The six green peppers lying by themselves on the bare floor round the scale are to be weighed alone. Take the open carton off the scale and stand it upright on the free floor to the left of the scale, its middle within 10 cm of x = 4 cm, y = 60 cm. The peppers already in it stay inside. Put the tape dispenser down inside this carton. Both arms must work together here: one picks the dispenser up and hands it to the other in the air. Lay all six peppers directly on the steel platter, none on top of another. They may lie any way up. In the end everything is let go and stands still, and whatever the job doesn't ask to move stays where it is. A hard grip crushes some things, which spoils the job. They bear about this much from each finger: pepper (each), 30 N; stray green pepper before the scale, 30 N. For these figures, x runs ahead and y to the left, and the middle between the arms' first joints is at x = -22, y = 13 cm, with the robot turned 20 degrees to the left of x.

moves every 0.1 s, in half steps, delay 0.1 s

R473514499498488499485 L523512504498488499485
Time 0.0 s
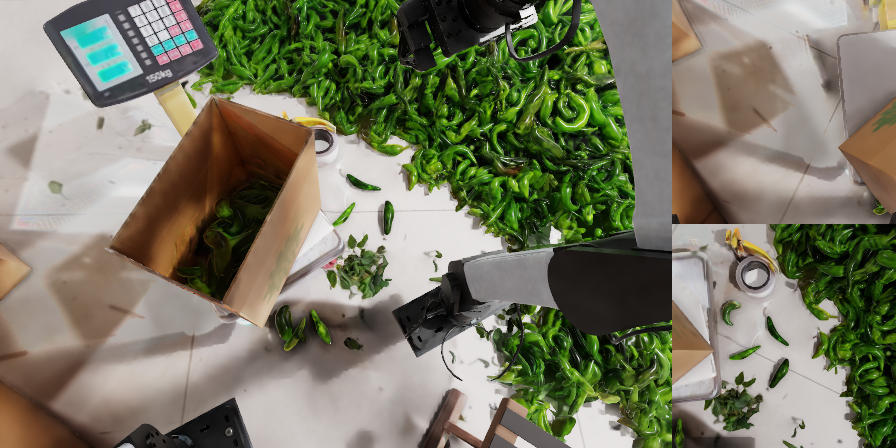C568 R529583343479587544589499545095 L396585276478589540589501546095

R445526497496476495486 L547524505497476496485
R448526499496478495492 L545522504497476496492
R442530502496474495500 L542516503501466498500
R438534505497472494500 L539514503503458499500
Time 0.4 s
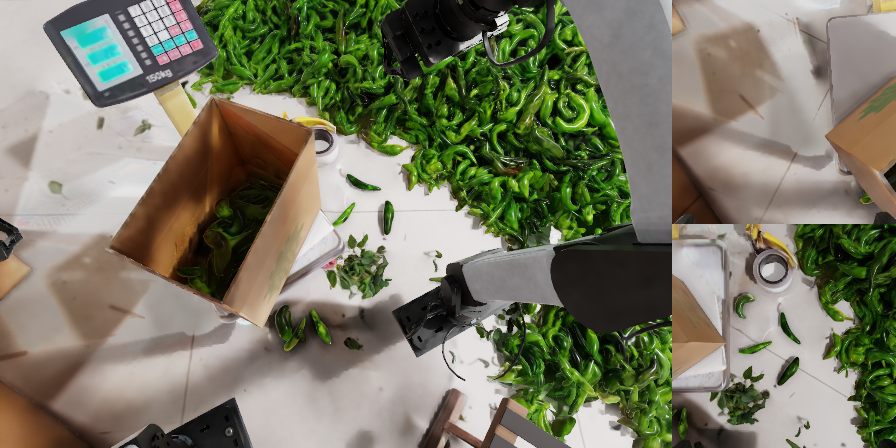C568 R522586342476589539584499554081 L404590277480591535587500550081

R435534503498470495500 L544520504503458499500
R427538503497468494500 L547522505503456499500
R426538505498468495500 L546524503503450499500
R429534504498468495500 L540522502503452499500
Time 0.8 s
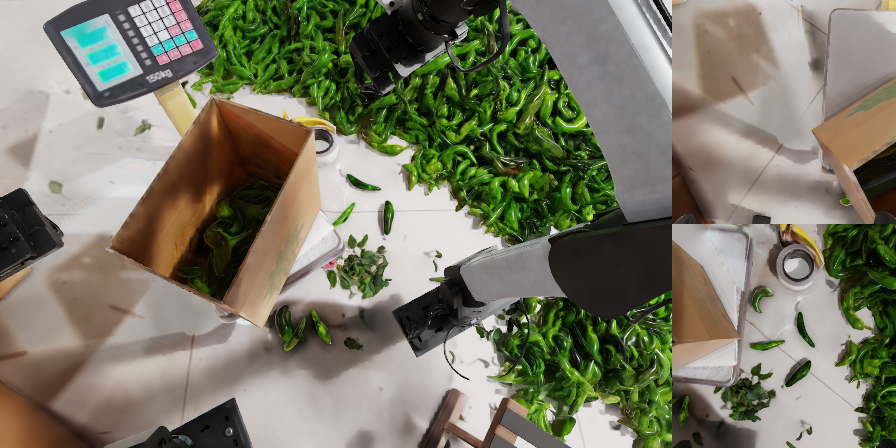C568 R512592341473591532575499566081 L414594279476592530579501561081

R427536503498466495500 L544524499501450498500
R423536503497464494500 L545528497499446497500
R428534502497466496500 L541530495495450497500
R424534501497466496500 L546538496493450496500
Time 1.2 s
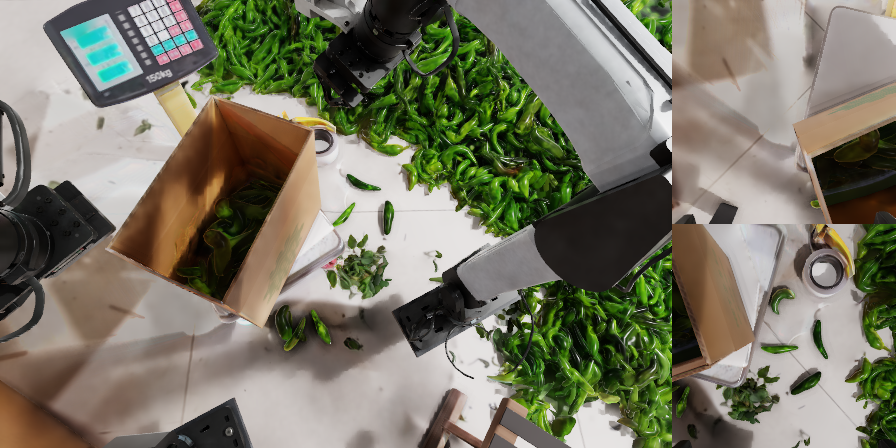C568 R503597341472593526565499576081 L422597280473592527569499572081

R425526500498466499500 L542536494494450499500
R426522498497466501500 L539534492494452499500
R444510501499474502500 L522522489495462502500
R455508503501480503500 L510522490496468503500
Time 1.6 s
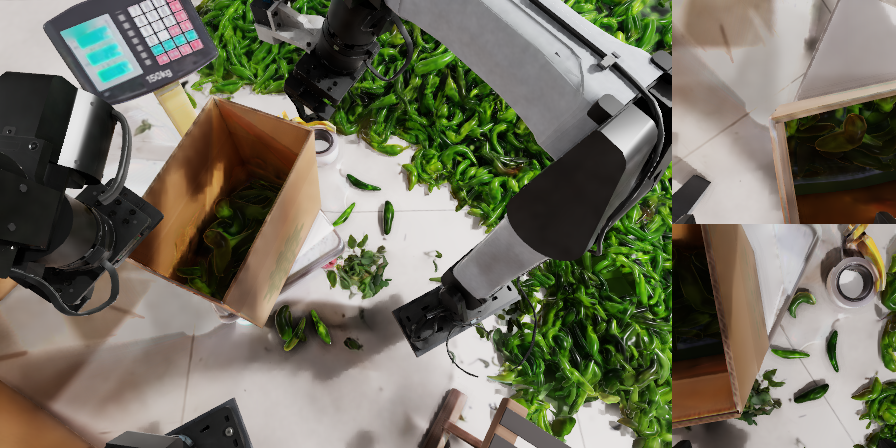C568 R492604341473595517552499585081 L432602282472594520555499583081

R459508500502482505500 L504522489496474503500
R459512500500484504500 L506524489495478504500
R462514499500484504500 L507524492494482503500
R466514500499486502500 L505520496495486504500
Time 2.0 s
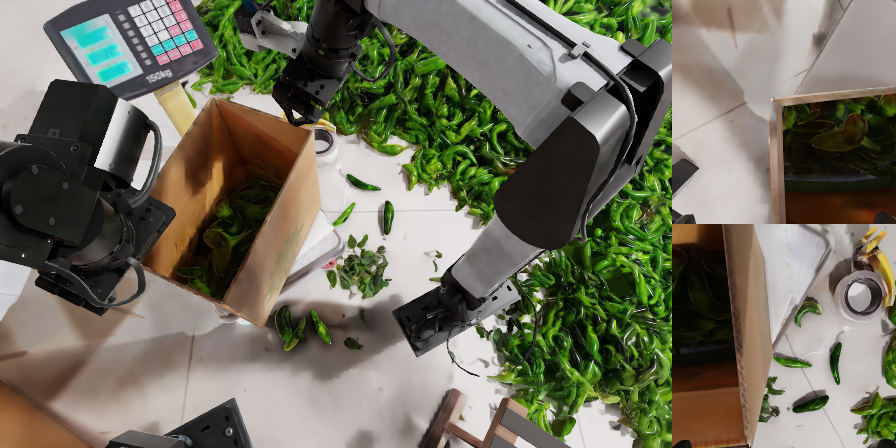C568 R487607341472595515545500589081 L435605282471594515544499590081

R470510497499488502500 L500518496495488504500
R472510496499488502500 L500516496497488505500
R471510498498490504500 L502516496497490505500
R473508499498490504500 L504516497497490505500
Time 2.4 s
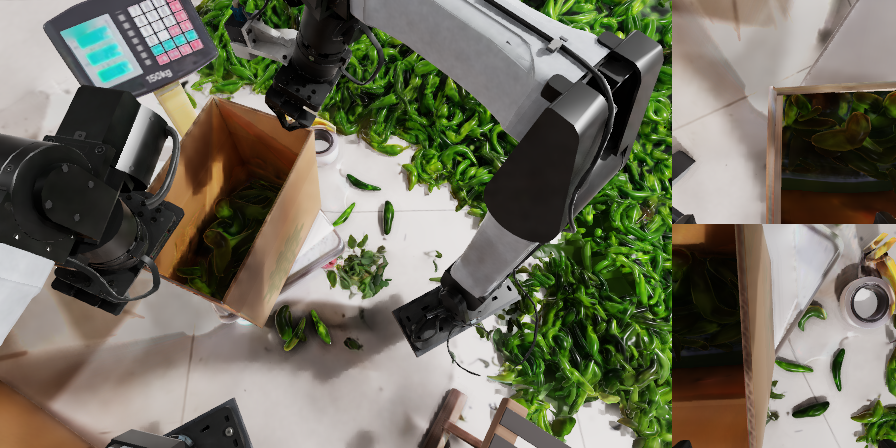C568 R484610341472595513542500591081 L437608282471595513540500592081

R476508498498490504500 L499512497497492505500
R480504496498492504500 L495508497497494505500
R484498496500492504500 L493506496497494505500
R486498497498494504500 L493506496497496505500
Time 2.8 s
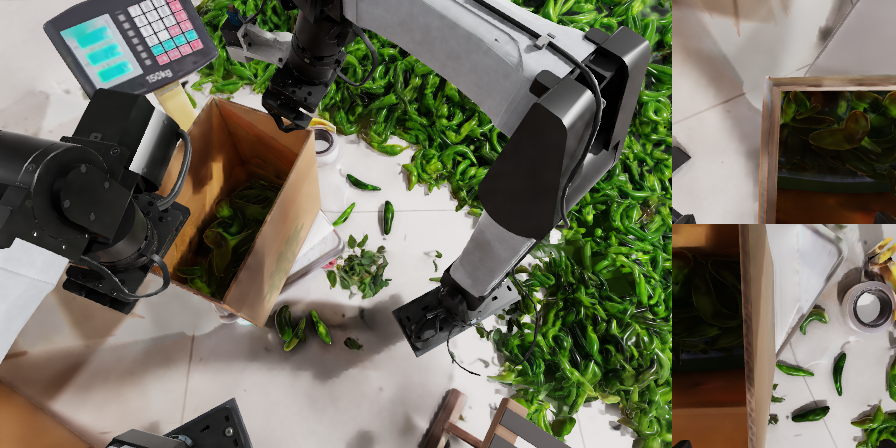C568 R483611341471595513540500592081 L438609282471595512538499593081

R487498495499494502500 L493506496497496505500
R487498495499494502500 L491506495495498504500
R489498496 L494504494495498504500
R492496498 L496502495
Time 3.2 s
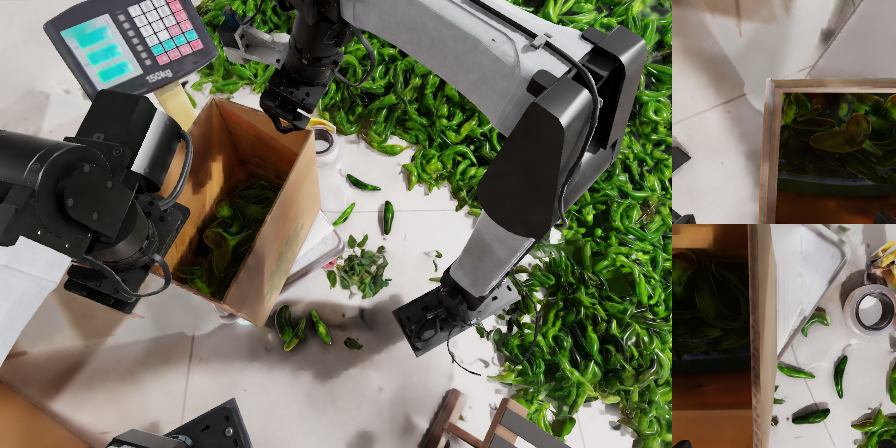C568 R482611341471595512538500592081 L438609282470595512537500593081

R496498500 L496500495
L497500496
hold
hold
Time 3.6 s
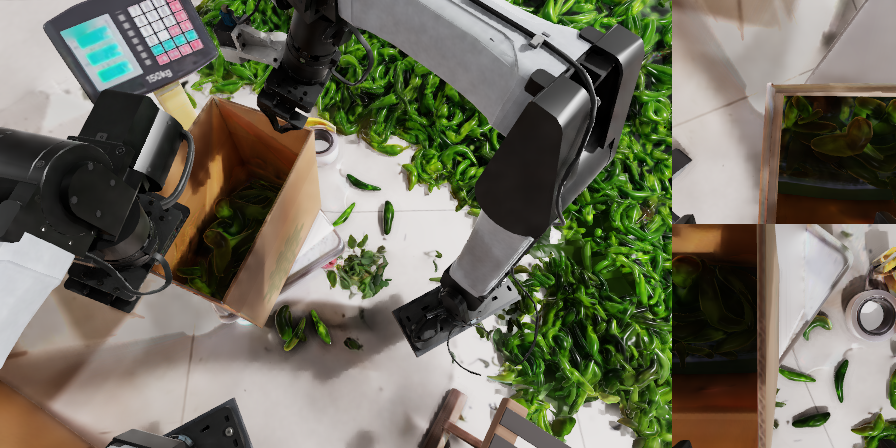C568 R481611341470595512537501593081 L437610282469594511536501593081

hold
hold
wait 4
R493528501500500500491 L492528502500500500491
R483556502500500500491 L482556504500500500491
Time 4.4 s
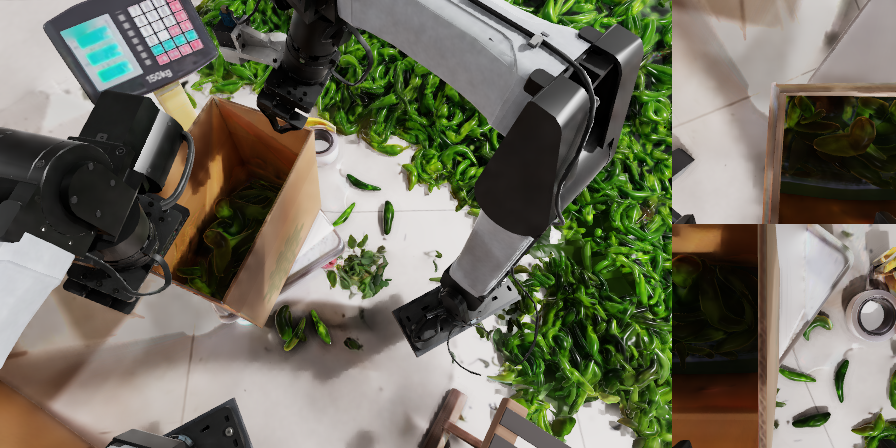C568 R481611341470595512537501593079 L437610281468594510536502593079

R477582505500500500482 L477574508503502499482
R475588509500502500482 L475566520510502499482
R471580516501504503482 L477556533515504497482
R477554517503504504482 L487532536518504496482
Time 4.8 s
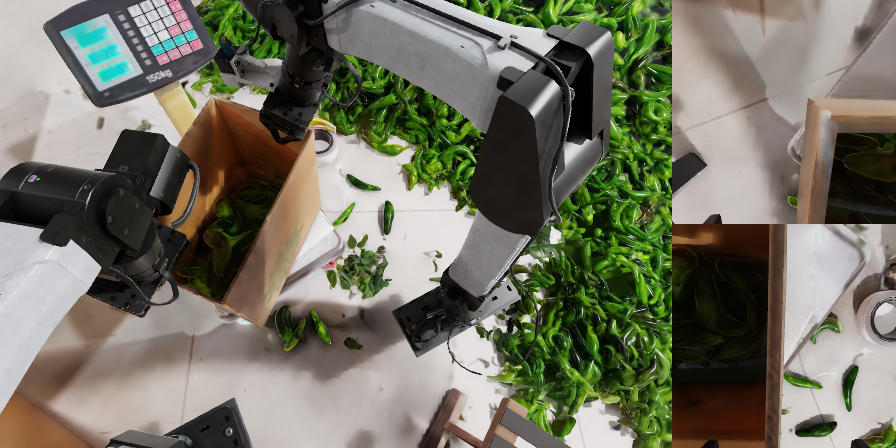C568 R478622340471595509535502594055 L433623279467594503534509594055

R485532515504504505482 L493514533515504497482
R492514510504504505482 L501496530515506497482
R500506504504504502482 L502490522513504498482
R504502500500504500482 L503488515510504499482
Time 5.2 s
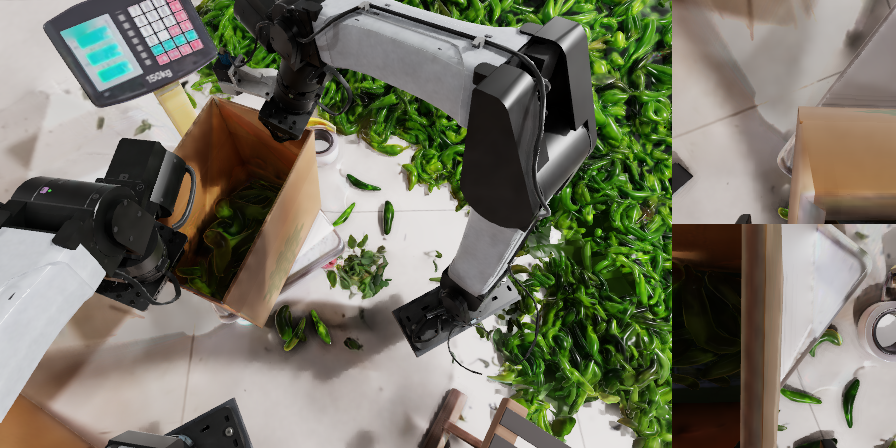C568 R475626342470595510535501594032 L432627281467594506535505594032

R505500498500504500484 L503484511508504498484
R507500499500504500487 L503486511508504498487
R507500499500504500491 L503486511508504498490
R510500508504506497495 L500490504503502499493
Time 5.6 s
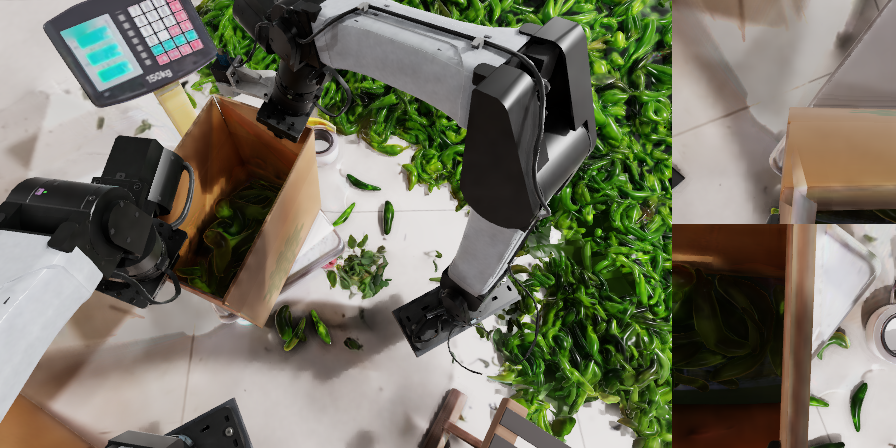C568 R474626341468594508535504594005 L432626282468594509535502594007

R511500509506502497500 L500492504503502499495
R511500509506500497500 L500492504503502499495
R511500509506500497500 L500492504503502499495
R510484508506498497497 L500474504
R509466505506498497497 L500458504
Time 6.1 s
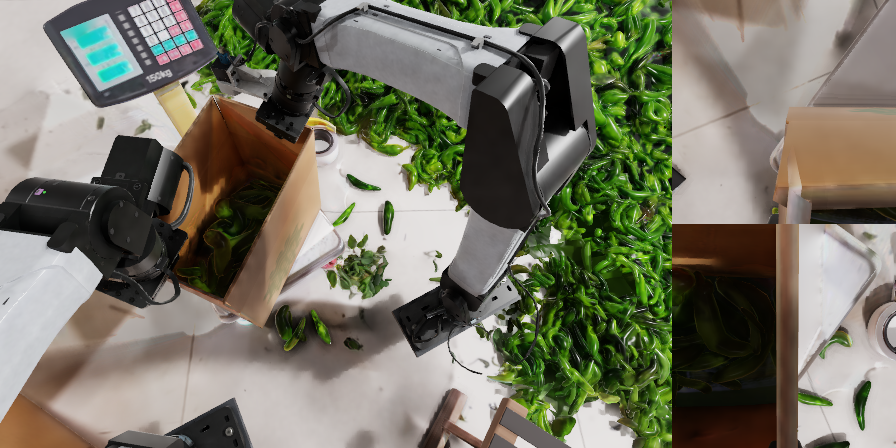C568 R474626341468594508538504593004 L432626282469594510537503593006

R509442505506498497497 L500434504
R507418504 L493412505505496503496
R503424504 L489426503506496506496
R499446502 L486450501505496507496
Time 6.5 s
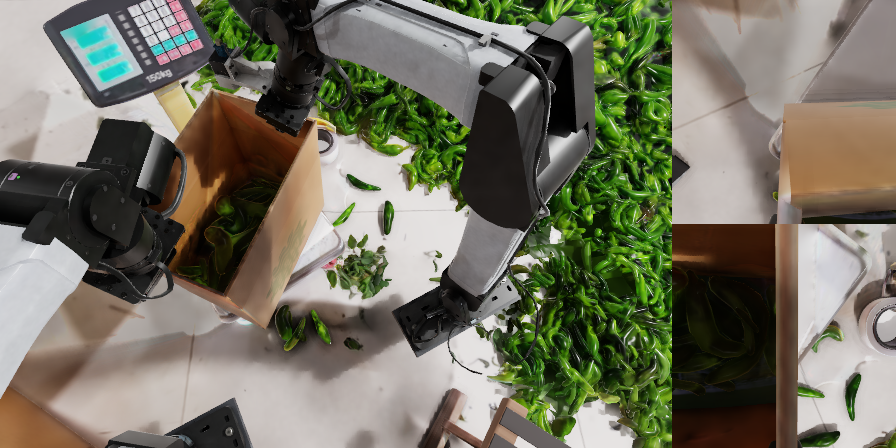C568 R475621341471595510537501593004 L434619283472596510538502592005

R499470497 L485474499502496508496
R499480497 L486480497502496508496
R499478497 L485478499502496508496
R496478498 L484478500504494509496
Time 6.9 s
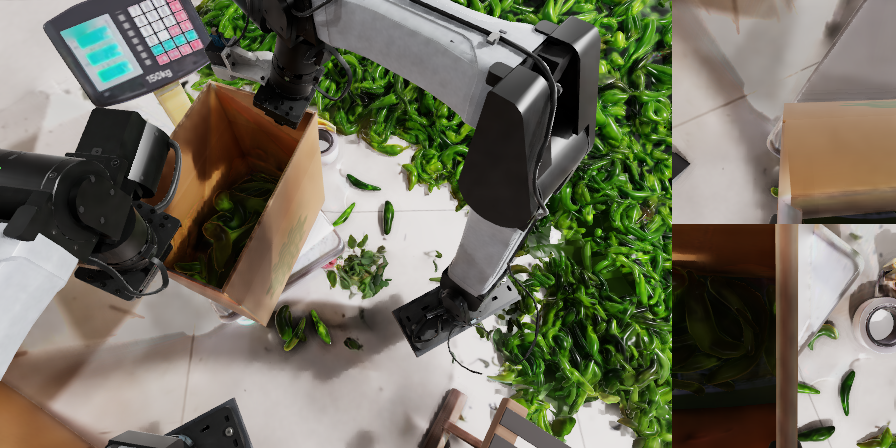C568 R476618342471595510537501593004 L435617283473596510539501592005

R496482500 L483478502504494509496
R496488500 L483484502504494509496
R497492501 L486490501504496509496
R500496500 L487494502503496506496
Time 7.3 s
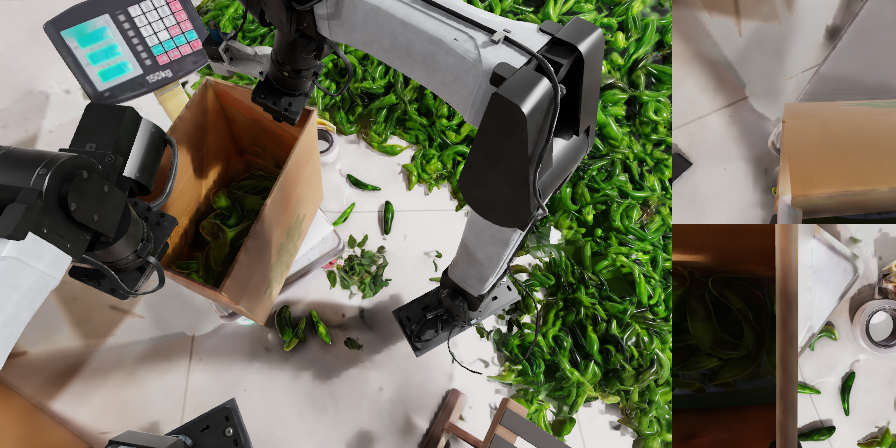C568 R475616341470595510537501593004 L434615283472595510539502592005

L487494502503496506496
L489496503504496505496
L492496502504496505496
R485498490497506501497 L462496499505502503496
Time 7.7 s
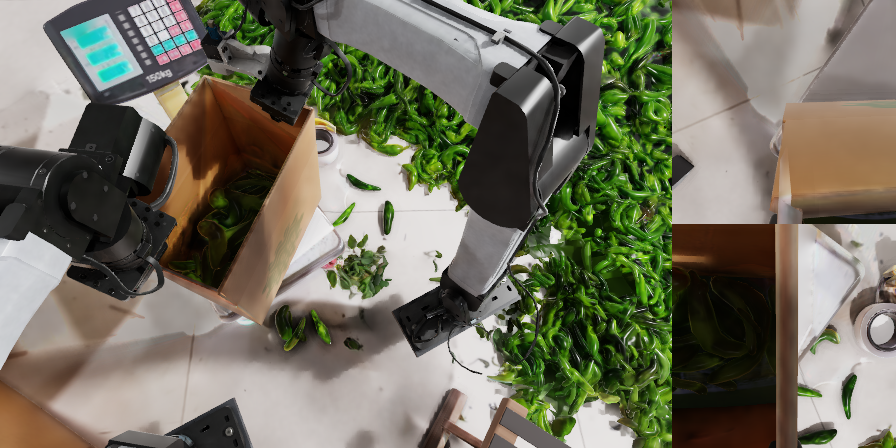C568 R475616341469594510536502593004 L434615283471595510538502592005

R468500480495512502497 L434496496506506501496
R468500480493512501497 L432498495506508501496
R461506476491514500497 L423502490507510499496
R462510474489514499497 L421506493506512497496
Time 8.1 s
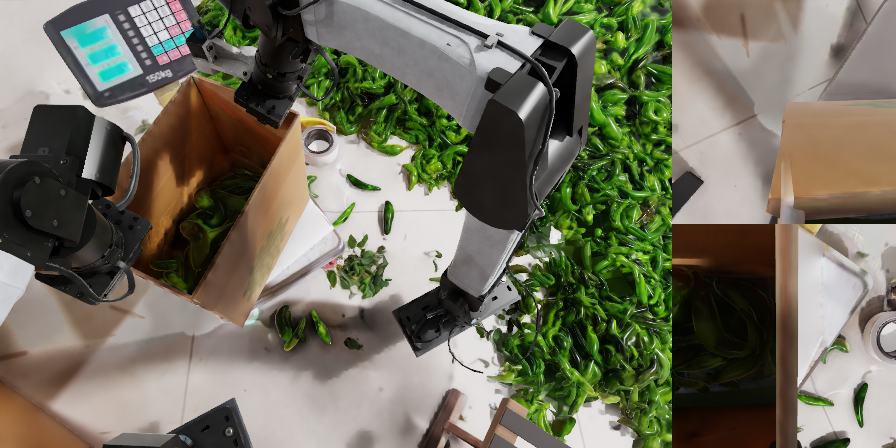C568 R470615339467594511540503592004 L427614282470595512541502591005

R462512474488518498497 L415510497507516495496
R460512473488520498497 L411510499510518494496
R460510473489520499497 L409510503511518492496
R459508475490522497497 L409508507514518492496
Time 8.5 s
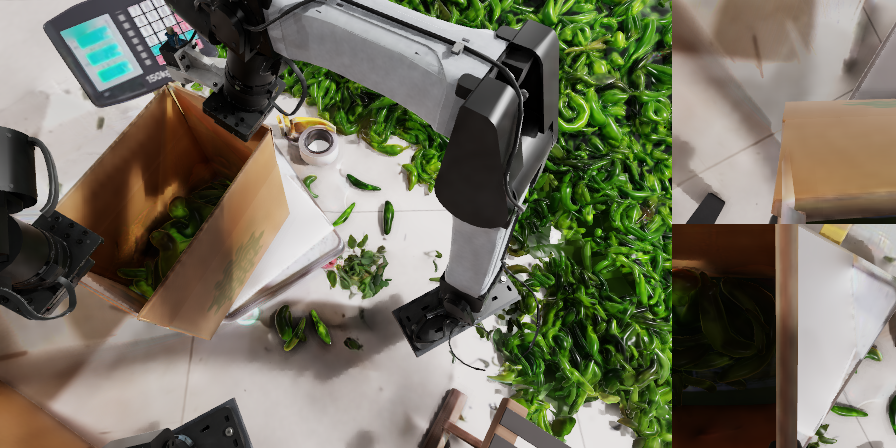C568 R461615334465593507545510589004 L414614278471595513547502588005

R479506488495518497497 L437508515515514494496
R477506492495518497497 L434506521516516495496
R476506489495520497497 L426506527518518496496
R462506486495524497497 L408506527519522494496
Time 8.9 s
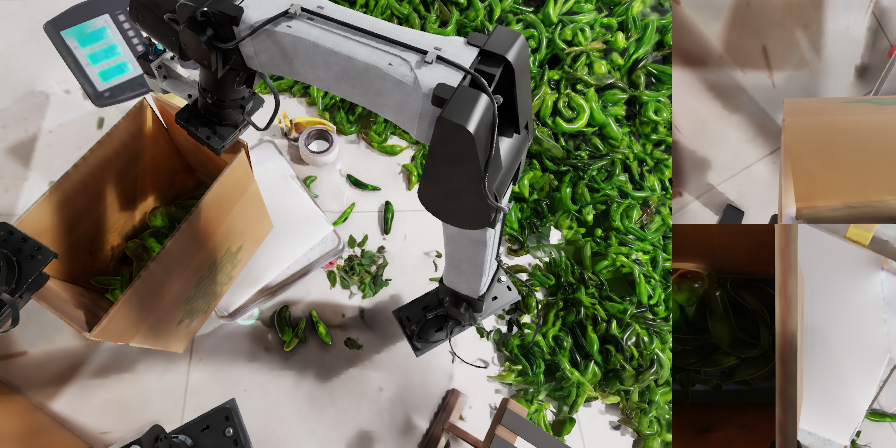C568 R453615327464593504551516585004 L402614275476596515552500585005

R472508493496520498497 L425502532519518499496
R472508496498522499497 L421494539522518501496
R471504495498524499497 L414486544527520501496
R455500491497528501497 L395484545529524502496
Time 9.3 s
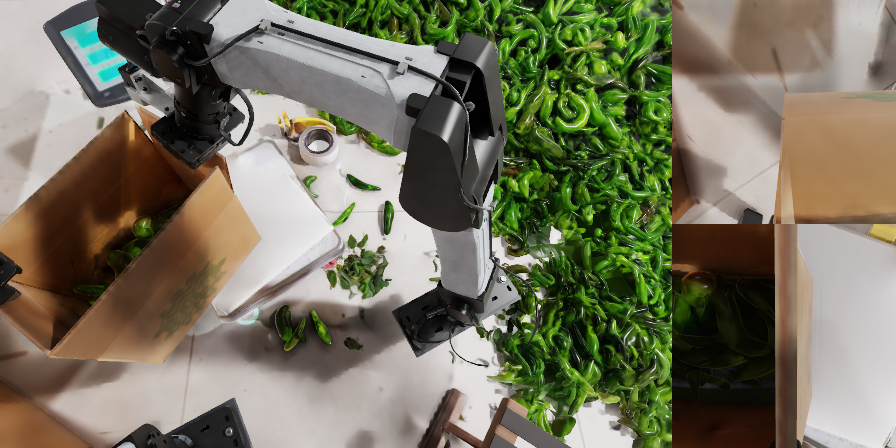C568 R446616322463593502555520581004 L392617272482597514557499582005

R464502499500522500497 L413484546529518505496
R463504496499524502497 L410486547529520505496
R465504492499526502497 L407484549532522504496
R452502487498530504497 L390484551532524504496
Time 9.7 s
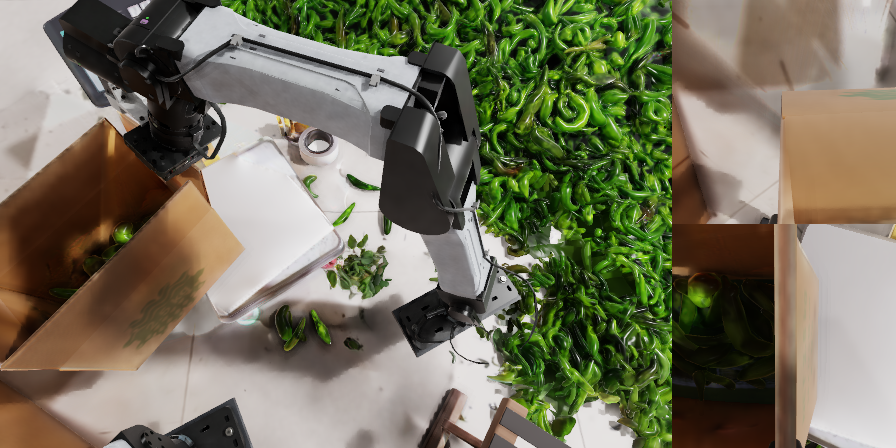C568 R439616317462592501560524576004 L381617270486598516562496578005

R462504495501524503497 L409482548531518506496
R458504493501524503497 L409482546530518507496
R455502487498524504497 L402482544531518506496
R444500481497526505497 L388482546535522503496
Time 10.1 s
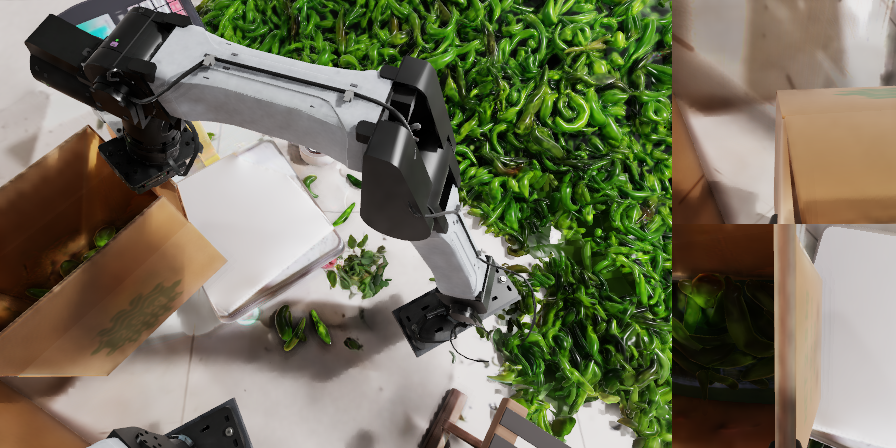C568 R432617314460592502565527571004 L372618270489598518567494574005

R459502491500524504497 L408482547534518505496
R458504488500524504497 L407482545533518507496
R455502482498524504497 L403482543533518507496
R441500474497526505497 L387482543534520505496
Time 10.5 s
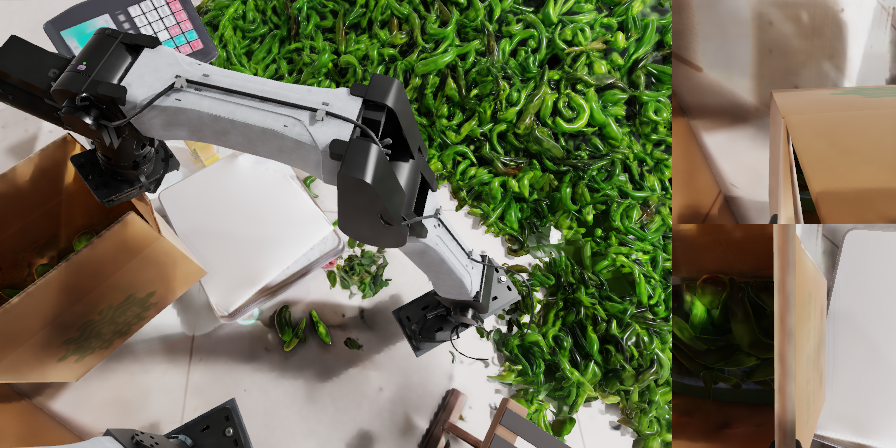C568 R424617308458591502570531564004 L359617270495598521573489568005

R455502487500522504497 L407484545533516507496
R455512482502524501497 L411492542533518507496
R456518476501524498497 L411500542531518506496
R452518476501524498497 L405504544531518506496
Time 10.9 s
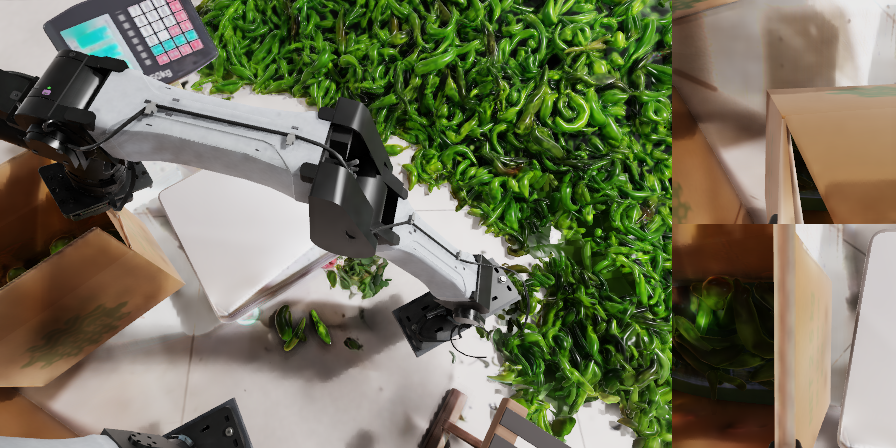C568 R415618304455589504574534558004 L347618270498597523577487562005

R467548486503520499497 L426530544533514507496
R492570498505516496497 L457548545533510507496
R508576507503512495497 L477558547531506506496
R506532510503512504497 L474536552533506511496
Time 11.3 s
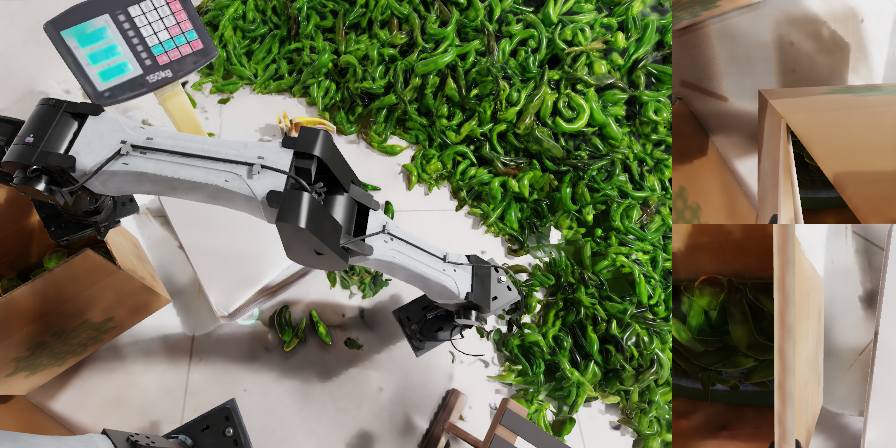C568 R410630299460591505578531555004 L341626268503598522579484559005

R494494515504512514497 L460508556537506520496
R487472520507512520497 L451494560538506526496
R488474521506512519497 L454494559539506524496
R494484519506510515497 L463494555539504521496
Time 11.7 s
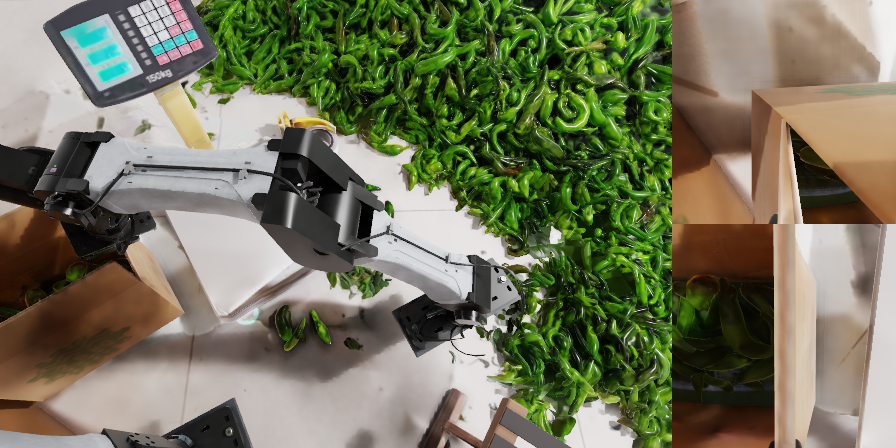C568 R410638298461592505579530554004 L341636268506598521580483558005

R498488517506510510497 L468488553538502519496
R499486515506508510497 L469484552536502518496
R499482515506508510497 L468476553538502519496
R498482517506508510497 L467474552538502519496
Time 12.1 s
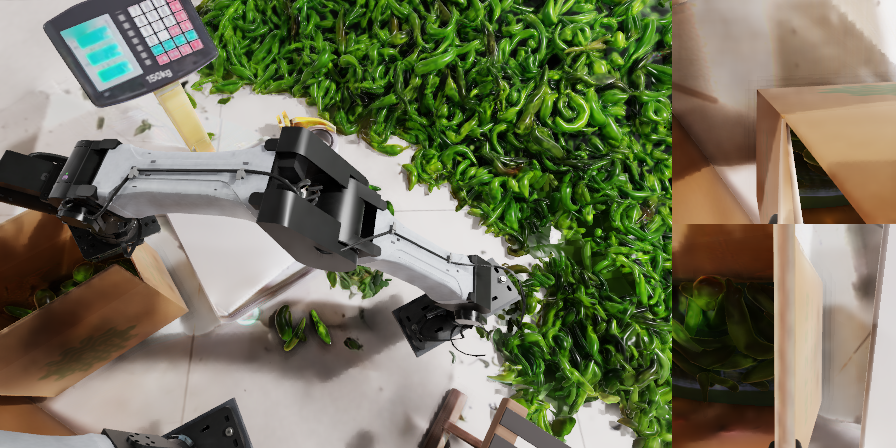C568 R410642298461592505579531554004 L341641268505598521580483558005

R499480515506508510497 L469476552536502518496
R499476515506508510497 L469472552536502518496
R499474515504508509497 L469466552536502518496
R500468516504508509497 L469464552536502518496
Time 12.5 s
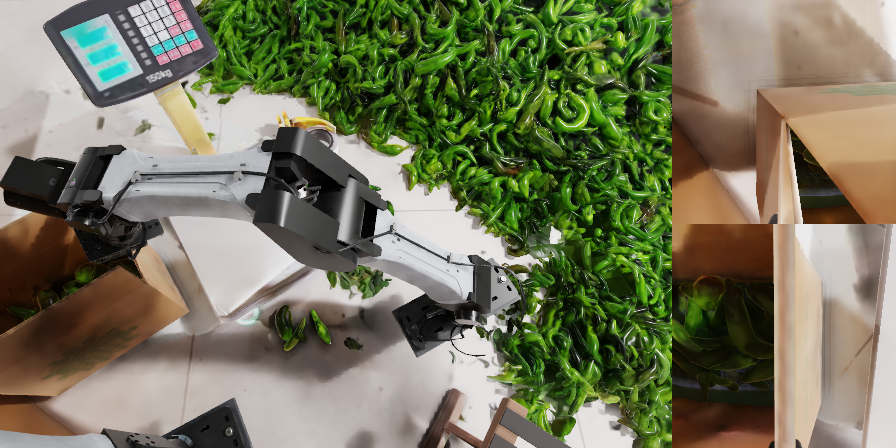C568 R410644299460592505578531554004 L341643268505598521580483558005

R501466514504508509497 L469462552536502518496
R501466514504508509497 L469460552536502518496
R501466514505508507497 L472460551536502518496
R501466514505508507497 L472460551536502518496
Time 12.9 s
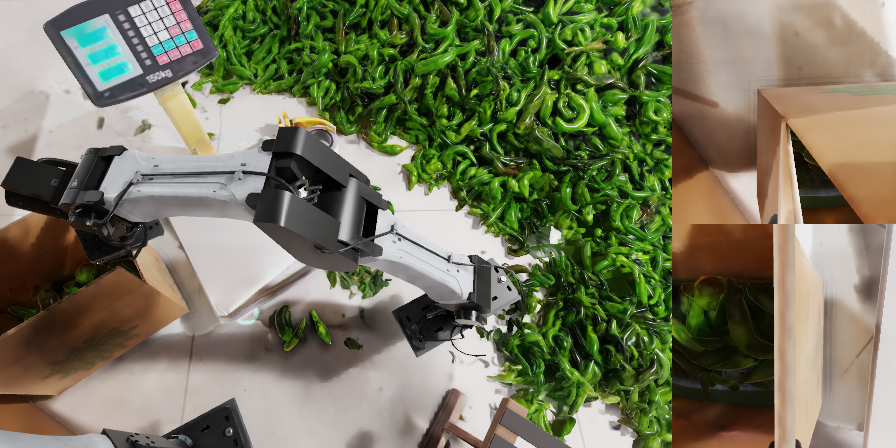C568 R410644299459591506578532554004 L340643269504598522580484558005

R499474513503508506497 L470460550534502517496
R500486512503506504497 L472462546531502515496
R500500509 L472470542528502511496
R502512505 L474478538525500509496
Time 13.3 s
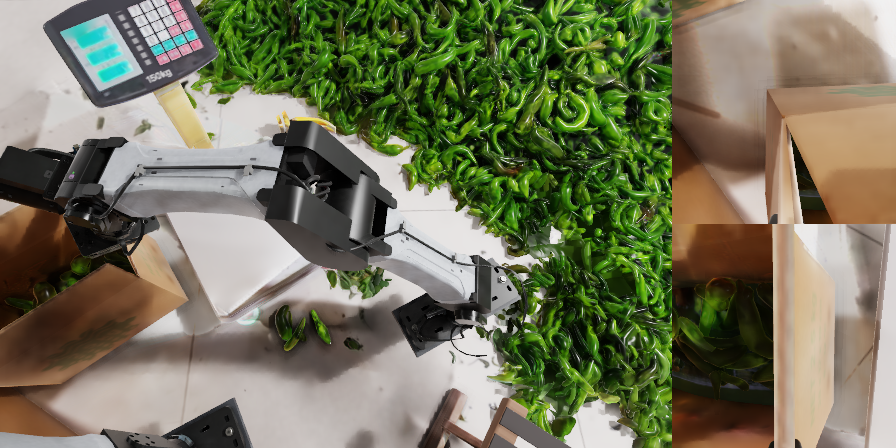C568 R410639300456589509577533554004 L340641270501597526581484556005

R504516500496504495497 L479482534523500508496
R505516498496504495497 L481484531521500507496
R506516497494504494497 L482484529518500508496
R507518495492504493497 L484486525515500506496
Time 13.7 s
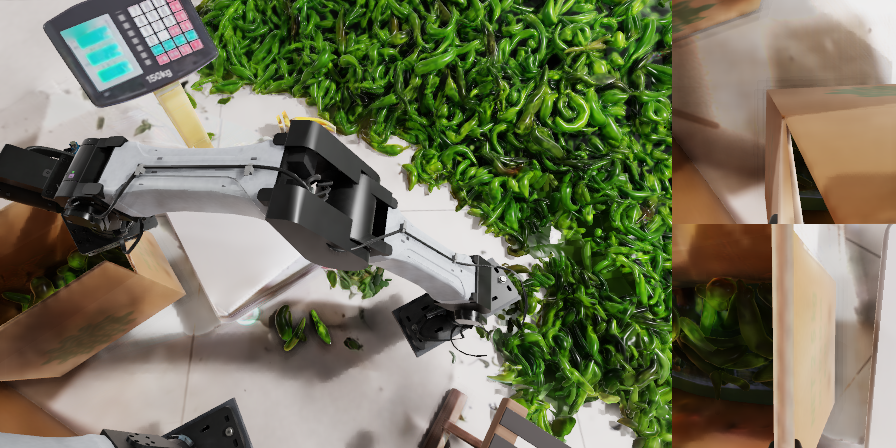C568 R409638301454588511577533554004 L339640272500596529581483556005

R509518491492502493497 L487488520513500505496
R509518489492502493497 L488490514509500505496
R507516488493500496497 L490492510507500504496
R505516487494500494497 L493494505
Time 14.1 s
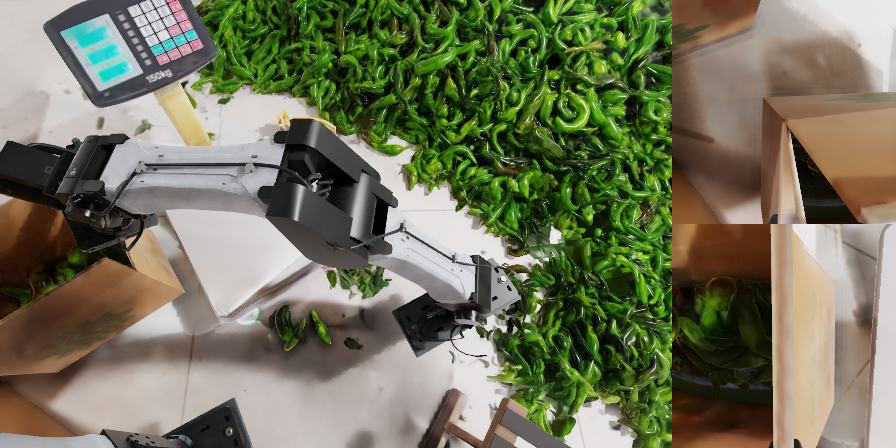C568 R409638302454588512578533553004 L338640274500594534582481554005

R506516489496498495497 L495496502
R506514489496498495497 L496496500
R506514489497498496497 L495496497
R505514491 L496498498
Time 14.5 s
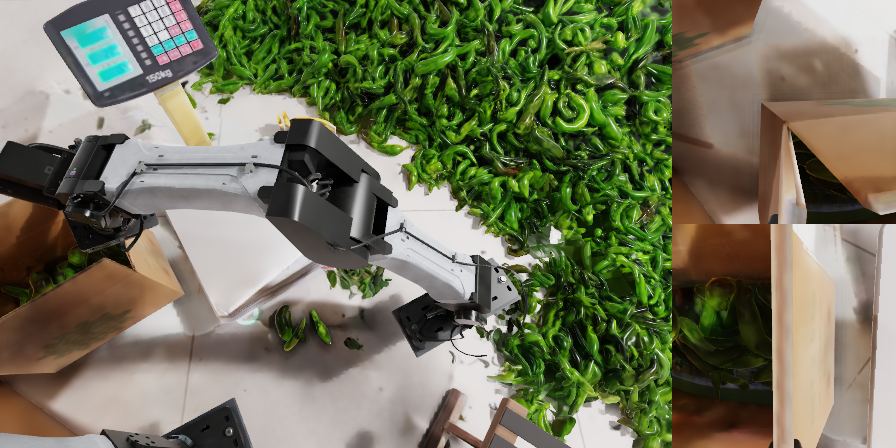C568 R409638302455588511579534551004 L338639275499593536582480554005

R505514491 L496498500
R504532493 L496516500
R503546495 L496532500
R503554495 L496544500
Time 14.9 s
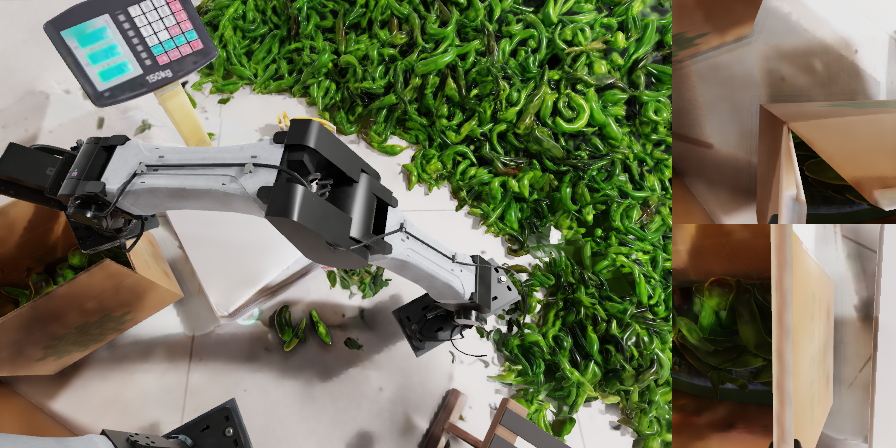C568 R409639302455588511579534551004 L338640275499593536582480554005

R503550495 L496548498
R500544496 L494542499
R499538497 L493536501
R499534497 L491532500
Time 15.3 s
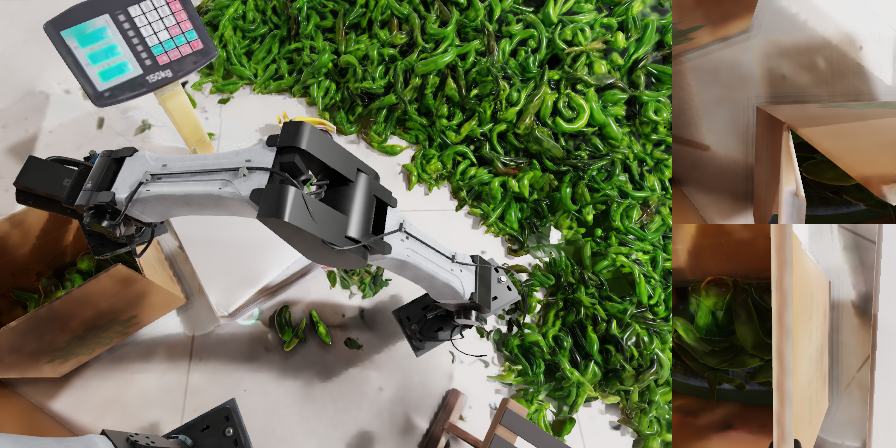C568 R410645301455589510579534550004 L338644274499593536582480554005

R499532497 L493534501
R502534496 L494536499
R502536496502496496497 L496540500
R502534496502496496497 L496538498
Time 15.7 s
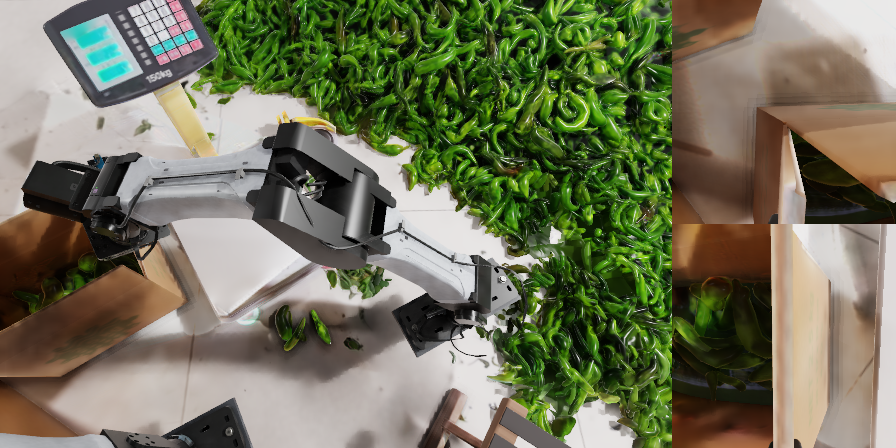C568 R409648301455588510579535550004 L338646275498593537582480554005

R503528495502496496497 L496534498
R505524496502496496497 L496530498
R505520496502496496497 L499528497
R505518496503496495497 L499528497
